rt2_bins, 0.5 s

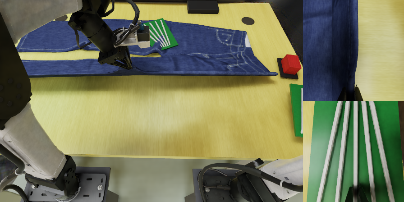R 179 -485 72, 40 -5 -91, -16 -99 -2, 6. L 325 81 141, 0 -47 -88, -100 -3 1, 10. Camera -55 3 558, 52 1 -86, 2 -100 0

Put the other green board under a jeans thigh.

0 128 163 127 128 129 131 255 128 128 128 128 128 128 255
